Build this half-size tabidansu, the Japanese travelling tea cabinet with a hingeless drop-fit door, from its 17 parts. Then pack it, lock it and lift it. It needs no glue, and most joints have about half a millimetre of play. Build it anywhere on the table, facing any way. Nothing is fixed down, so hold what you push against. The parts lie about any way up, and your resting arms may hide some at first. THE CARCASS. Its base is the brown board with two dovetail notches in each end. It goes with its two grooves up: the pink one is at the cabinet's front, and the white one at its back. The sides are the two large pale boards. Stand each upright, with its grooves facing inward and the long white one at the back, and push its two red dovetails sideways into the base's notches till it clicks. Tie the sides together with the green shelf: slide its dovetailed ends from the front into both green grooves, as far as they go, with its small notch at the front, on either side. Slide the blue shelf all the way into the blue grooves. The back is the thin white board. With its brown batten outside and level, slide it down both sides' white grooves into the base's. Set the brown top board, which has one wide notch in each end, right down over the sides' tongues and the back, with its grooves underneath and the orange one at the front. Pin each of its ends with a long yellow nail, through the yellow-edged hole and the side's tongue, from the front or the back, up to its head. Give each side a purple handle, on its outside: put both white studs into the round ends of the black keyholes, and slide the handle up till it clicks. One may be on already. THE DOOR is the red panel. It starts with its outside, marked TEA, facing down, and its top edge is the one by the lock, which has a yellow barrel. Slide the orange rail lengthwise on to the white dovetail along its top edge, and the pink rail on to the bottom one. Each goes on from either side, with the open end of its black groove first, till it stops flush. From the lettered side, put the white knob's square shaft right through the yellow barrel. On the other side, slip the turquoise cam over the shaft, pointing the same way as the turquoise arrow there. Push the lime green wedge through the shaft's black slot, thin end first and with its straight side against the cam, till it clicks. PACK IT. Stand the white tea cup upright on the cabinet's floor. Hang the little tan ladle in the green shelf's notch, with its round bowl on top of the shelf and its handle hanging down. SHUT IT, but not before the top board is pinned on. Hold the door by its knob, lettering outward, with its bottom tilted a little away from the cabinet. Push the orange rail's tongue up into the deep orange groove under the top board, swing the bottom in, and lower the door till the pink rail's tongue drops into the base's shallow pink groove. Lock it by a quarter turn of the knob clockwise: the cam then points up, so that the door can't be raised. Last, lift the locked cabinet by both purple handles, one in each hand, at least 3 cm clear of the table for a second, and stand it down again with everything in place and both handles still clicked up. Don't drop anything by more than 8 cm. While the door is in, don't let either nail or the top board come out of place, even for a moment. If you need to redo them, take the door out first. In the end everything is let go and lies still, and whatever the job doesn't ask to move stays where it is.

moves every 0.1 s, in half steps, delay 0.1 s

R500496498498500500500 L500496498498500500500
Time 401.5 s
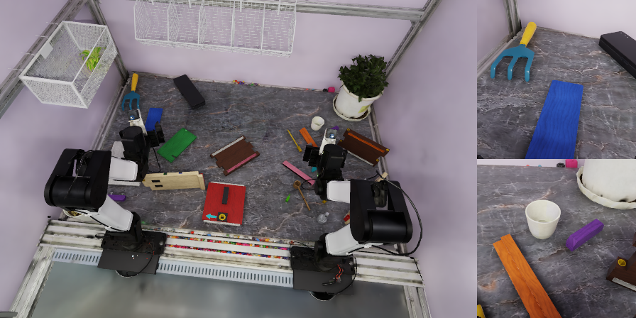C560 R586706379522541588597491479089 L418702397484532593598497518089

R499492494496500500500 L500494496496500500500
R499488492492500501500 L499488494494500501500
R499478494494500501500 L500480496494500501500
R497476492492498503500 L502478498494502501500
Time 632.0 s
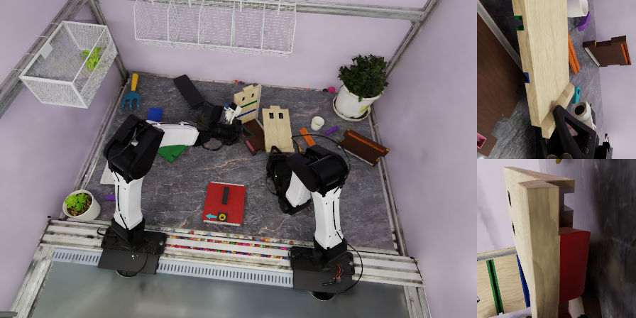C560 R540717382490520598491598480024 L520702385588544515546413481000

R496472504511500507490
R498472504511500507490
R498472504511500507490
R498472504511500507490
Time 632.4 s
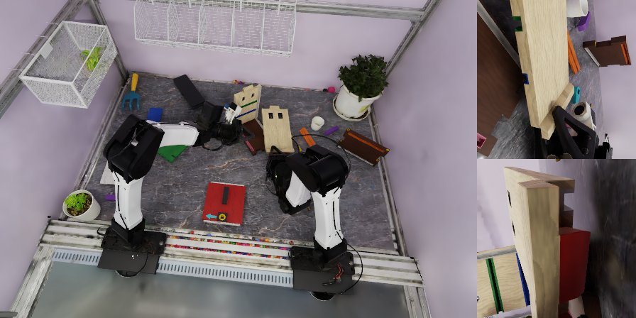C560 R540717382490519598491598480024 L520702385588544515546413481000

R498476504511500507490
R498478504509500505490
R500480504509500505490
R498480504509500505490
R500480504509500505490
R500480504509500505490
R500480504509500505490
R498480504509500505490
R498480502509500505490
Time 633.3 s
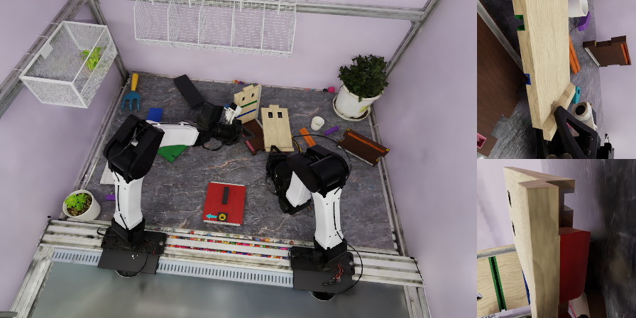C560 R540716382489519598491598480024 L520702385588544515546413481000

R498480502509500505490
R498482504504500502490
R496484504498498500490
R496482504494498497490
R496492502487498493490
R500500498485498490490
R501514494480498484490
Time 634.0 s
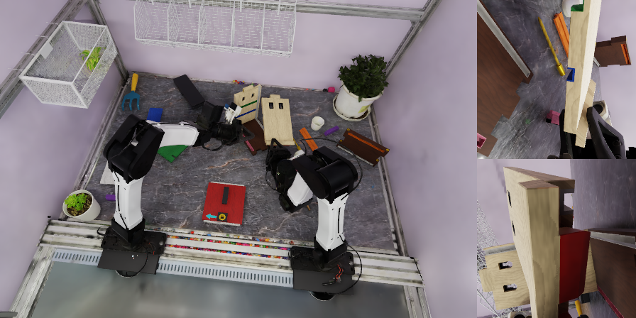C560 R539704383487508599485598490024 L520702385588544515546413481000

R503518490480496484490
R505518487482496484490
R504528483482496482490 L491492489502504500534
R506534485482496480490 L483486478504506500534
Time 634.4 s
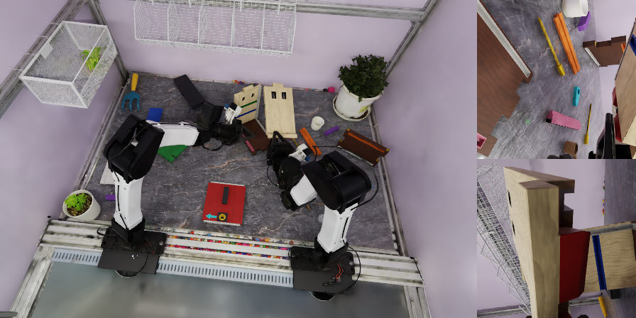C560 R539693382486498599482598499024 L520702386588544515546413481006

R504534485482496480490 L474462463508510499522
R503530488482494480490 L466438445512514499500
R501532490482496480490 L472424447514516496500
R500522486484494480490 L476398450519516494500
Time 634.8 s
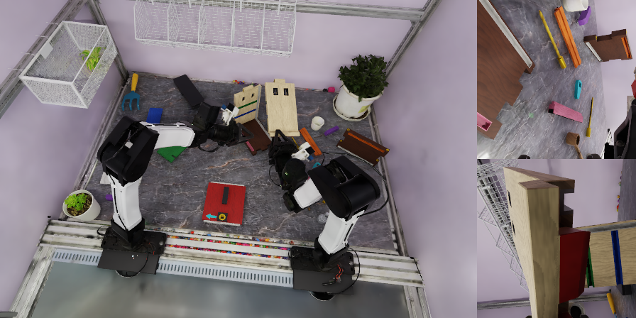C560 R539687380485493599482598505024 L517699382588544514547414477033

R502514482485492477490 L478392448521516492500
R505492475492492479490 L482384452521514494500
R505478475496490478490 L489374457525514491500
R505474475496490480490 L505372471525512491500
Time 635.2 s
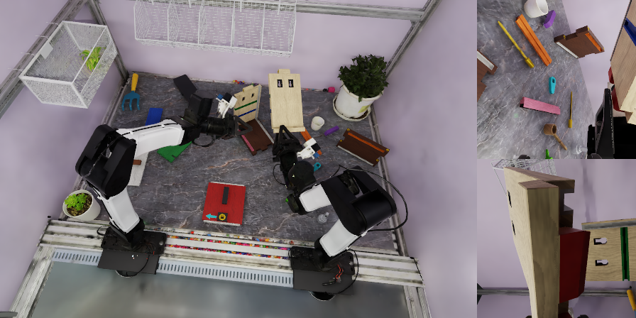C560 R541673375483480596481597516024 L514682378591539515542416465033

R502474478494490481490 L520364482527512491500
R500484486492492483490 L535360490527512489500
R499494492488494483490 L543362491527512489500
R497528508478496482490 L543384491523510491500
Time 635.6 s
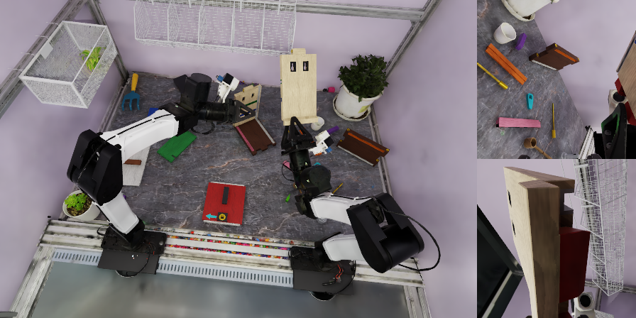C560 R545652368482460590477591536024 L517661380594531517535420452033

R492550521470498481490 L538418496515508494500
R489566531466498480490 L532456500508506499500
R486574536464498480490 L528482501502504502500
R484574538464498480490 L522492496
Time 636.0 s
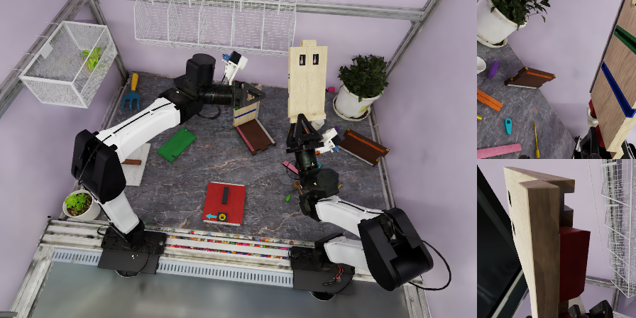C560 R547646364482454587475588541024 L523645381596523517529424442033

R482574536464498482490 L519486494502504500500
R480576536464498482490 L520482496
R480576538464498482490 L520482498504504498500
R480576538464498482490 L520484496
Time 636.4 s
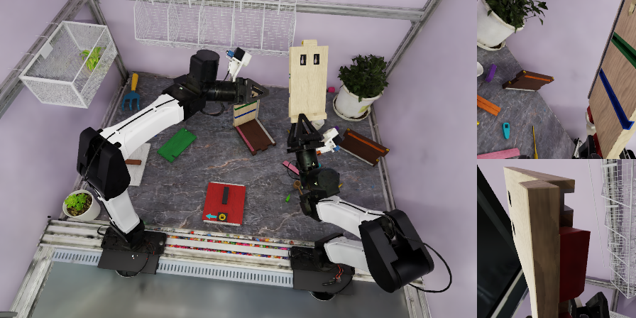C560 R548646364482454587476588541024 L525643382596522517528424441033

R480576538464498482490 L517488494504504498500
R482574536464498482490 L519484494
R484570534466498484490 L519484494
R487564530470500485490 L517484492
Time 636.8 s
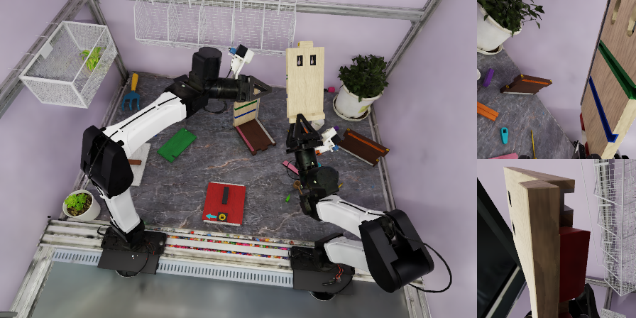C560 R546648366481458589477590538024 L527641383596521516527425440033

R491556523475500489490 L511490491
R494548519479500490490 L507498489
R496540517481500494490 L507500489
R497532512485502496490 L507500489
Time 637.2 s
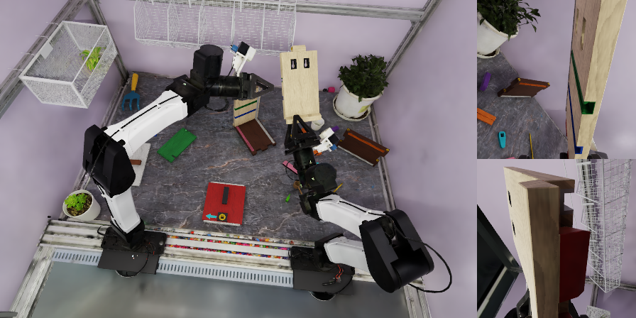C560 R545652368479465591481593531024 L528640383597520516526425439033

R499522508490502497490 L507500489
R500512504 L507498491
R502504502 L503498494
hold
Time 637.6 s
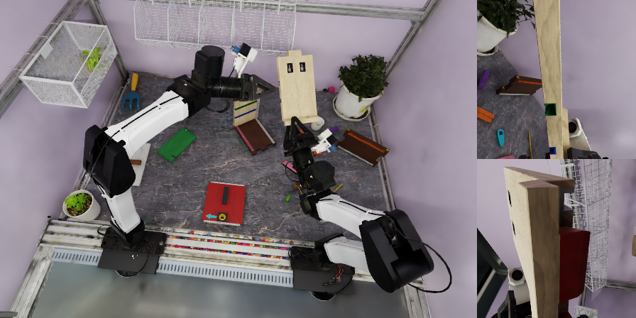C560 R545656369478471593483595526024 L529640382597521515526425439033

R502496500
R502494498
R502496500
R502494500
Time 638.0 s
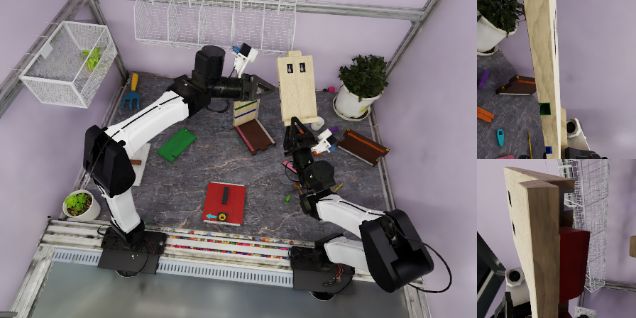C560 R545656369478471593483595525024 L529640382597521515526425439033

R502494500
R500496498
R500496498
hold
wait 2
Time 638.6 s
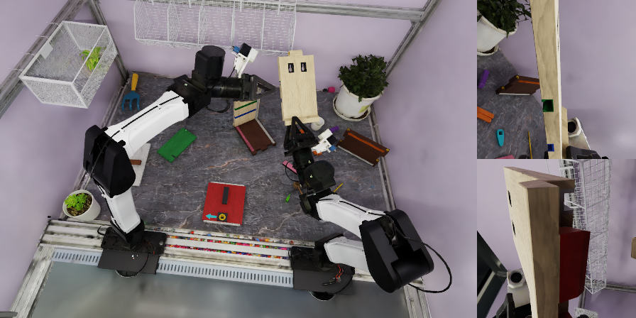C560 R546655369479471593483595526024 L529640382597521515526425439033

hold
L510500503
L521504508498502498500
L529508511496502498500
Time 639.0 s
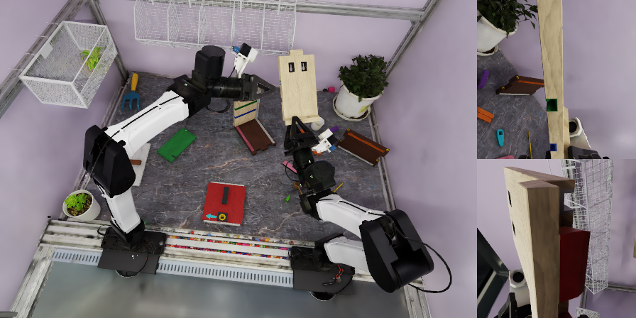C560 R546655369479470593483595526024 L529640382597521515526425439033

L536518512492502497500
L538522512490500499500
L538518512492500497500
L538506512
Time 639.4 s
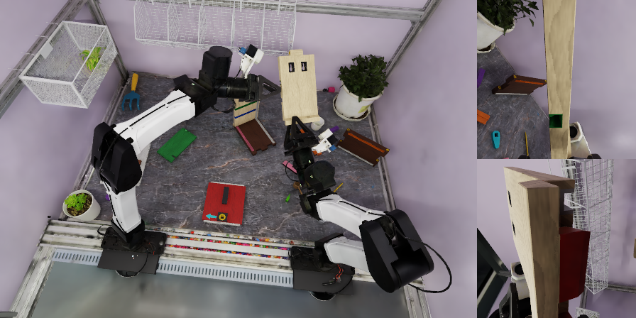C560 R546655369479470593483595527024 L534642383597522513525423441033

L531504511
L527502511
L519502510
L519502510
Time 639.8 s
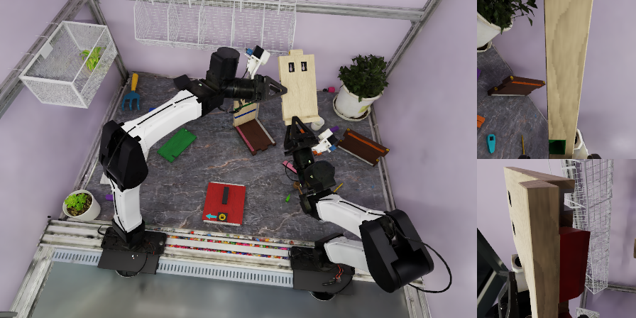C560 R546655369479470593483595527024 L538643383597521513525422442033

L521502510
L525504509
L525504509
L519506508
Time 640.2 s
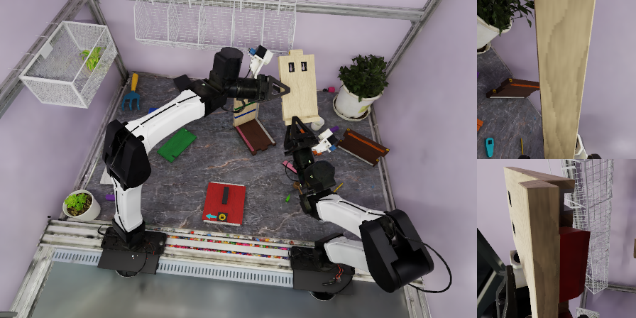C560 R546655369479470593483595527024 L540643384597521513525422442033

L511504509
L507502509
L507502507
L507502507
L507502507
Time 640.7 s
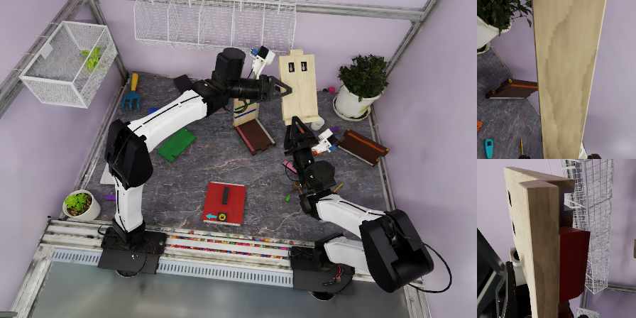C560 R546655369479470593483595527024 L541643384597521513525422442033

L507502507
L505500506
hold
hold
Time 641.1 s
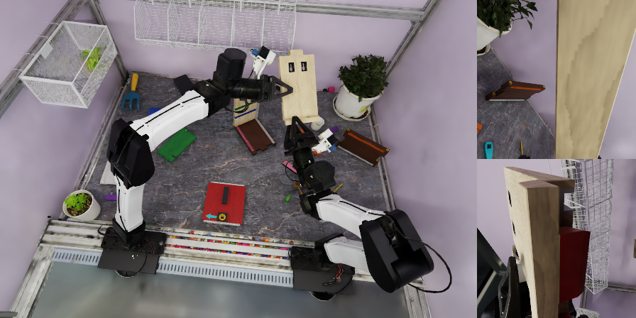C560 R546655369479470593483595527024 L542644385597520514524422443033

hold
hold
hold
L500500498
L498498496
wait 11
L498500498502500500467
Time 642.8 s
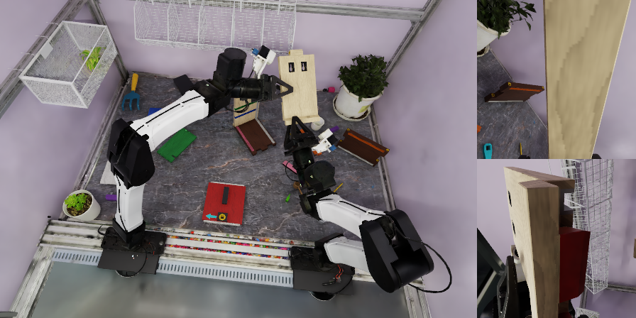C560 R546655369479470593483595527024 L542643385597520514524422442033

L498500498502500500467
L498500498502500500486
L498498498502500500489
L498498498502500500489
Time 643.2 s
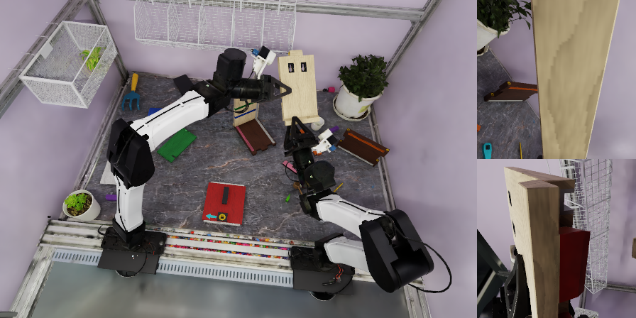C560 R545655369479471593483595526024 L542644385597520513524422442012

L500498498502500500489
hold
hold
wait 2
R500500500500500500530
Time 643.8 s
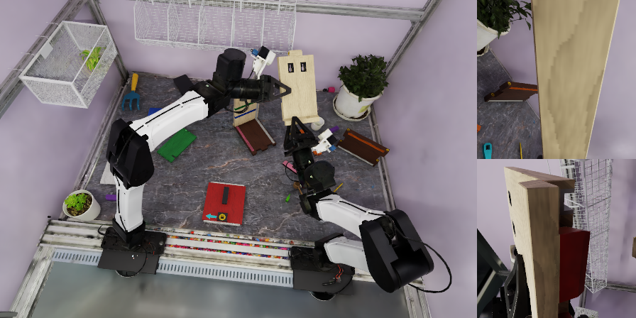C560 R545655369479470593483595526024 L542644385597520514524422442012

R500500500500500500530
R500502502500500500520
R500506502 L500488500
R500510504 L498486502
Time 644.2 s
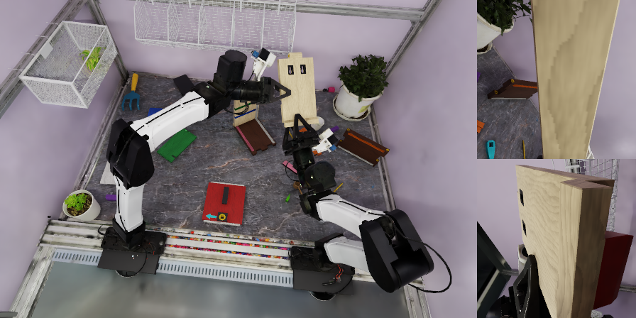C560 R546654368479468592482594528052 L542645384597521514525422442012

R498510504 L498486502
R498510504 L498486502
R498510504 L498486502
R498510504 L498486502
R498510502 L500486502
R498506502 L500486500
L500486500
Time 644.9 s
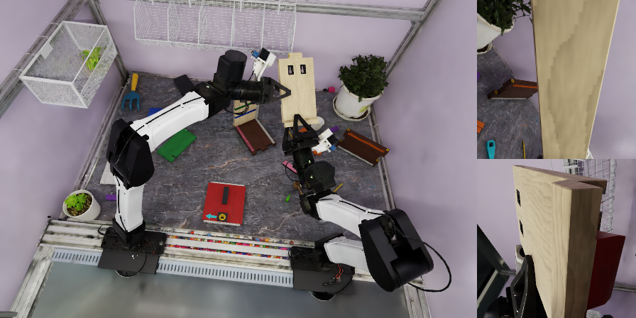C560 R545655369479469593483595527052 L542645384597521514525422442012

L500486500
L500488500
L502490500
L502494498
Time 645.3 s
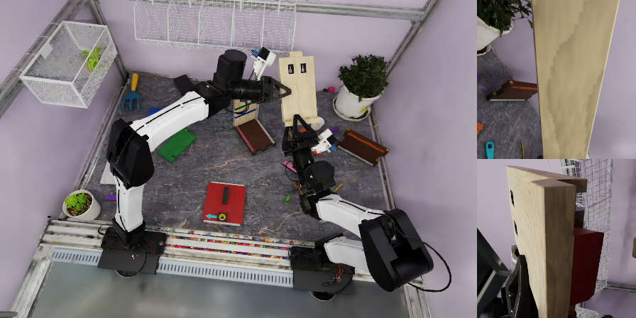C560 R545655369479470593483595526052 L542644385597520514525422442012

hold
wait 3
R503502492
R504506483500502500500
R508516479496504498500
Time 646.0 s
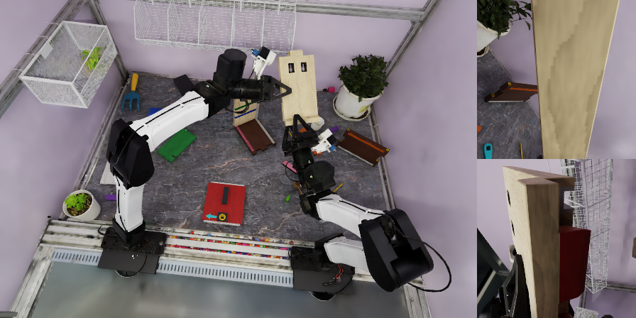C560 R545655369479470593483595526052 L542644385597520514524422442012

R509524475494504497500
R500536468487498495500
R492550463483490496500
R489564457472484497500
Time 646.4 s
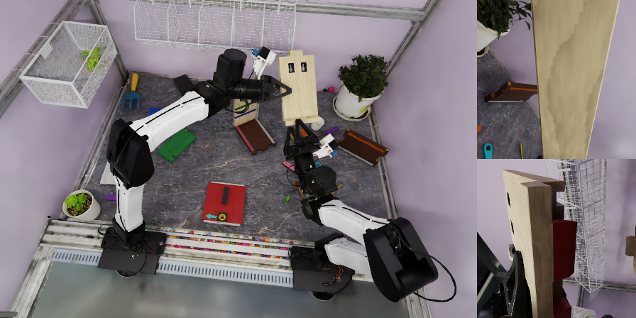C560 R547658365479473594483596524052 L542644385597520514524422442012

R487576455462478498500
R489580457454474501500 L486506498512496499490
R492590463448472502500 L471512495528492497490
R497602470440470505500 L461532494540488498490
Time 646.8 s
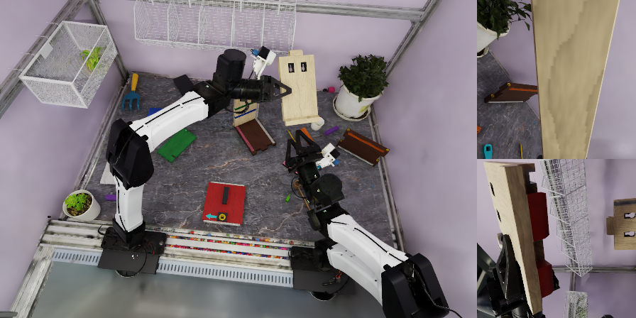C560 R547662358472482594480597512052 L542644384597519514524423440012

R501606476436472507500 L460546500550484498490
R500594478439472509500 L464564504555482502490
R496574480445472510500 L466576504555480504490
R492548483459476511500 L472564503549482503490
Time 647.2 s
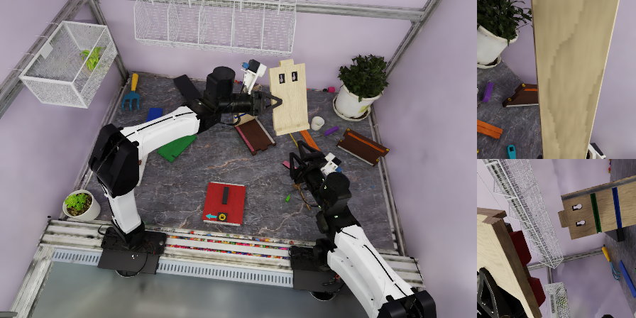C560 R550674355464506593477596485052 L535652380597516521526436428012

R492536487465476510500 L474562503551482502490
R493532489467476510500 L474560501553482504490
R495522492473480507500 L478548498547484503490
R496524496471478507500 L481556496549484505490
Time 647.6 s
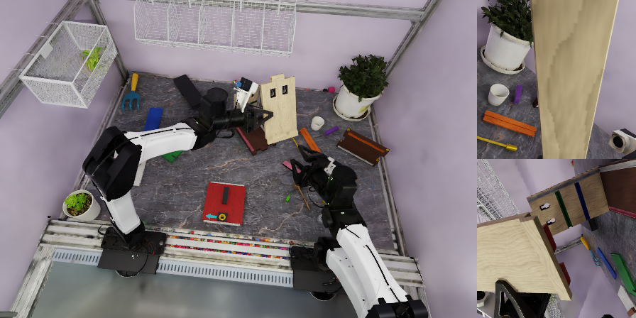C560 R552679354456520588475591466052 L531664379594514530533452419012

R496528498468476506500 L482562498553482506490
R498520500476480505500 L486552500543484505490
R496522504475478507500 L488564503543482509490
R497528506469478510500 L493574509548478511490
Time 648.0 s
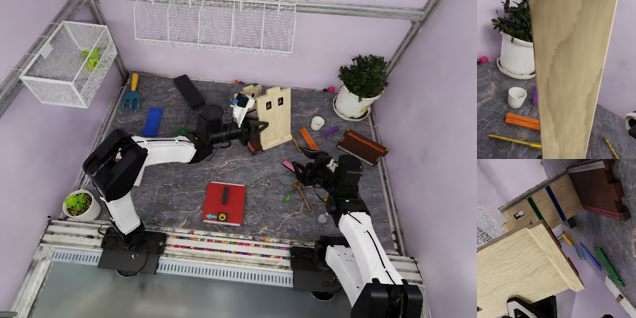C560 R553684355450533580475583450052 L528671377593509536537470412012

R504528520463478510500 L495600511548476517490
R503532524461476512500 L497620512543474523490
R501540526457474513500 L504620516533480524490
R499538526457474515500 L508612517525484521490
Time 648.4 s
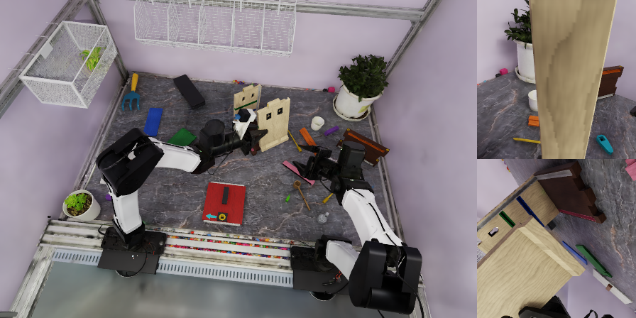C560 R555690360442546567475569432052 L529681377590505544544491411012

R493524513471480511500 L506584513516488516490
R491526511471482511500 L499590510504492516490
R491526513469482512500 L493594511496496515490
R496526523469484512500 L491594511491496513490
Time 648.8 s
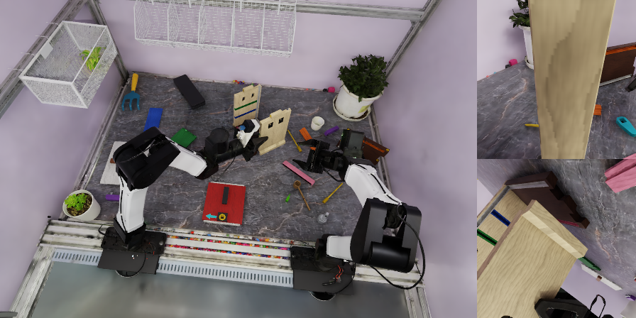C560 R556695366435554554478554419052 L530692379588508547547500412012

R498534532463484512500 L491584509491496513490
R498538534457482515500 L492558505495496509490
R497538545459484515500 L492538505497496506490
R496536537465486512500 L492536505497496506490
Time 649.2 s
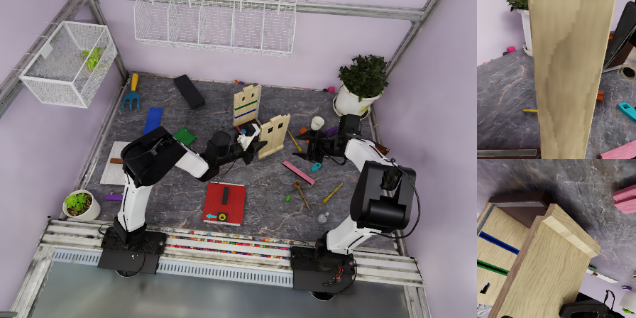C560 R557700375430559540482539410052 L530698379588512546547500412012

R494528521471490509500 L492538505497496506490
R493518509477492509500 L492538505497496506490
R491514507481494508500 L492536505497496506490
R491512505485496508500 L492530505499498506490
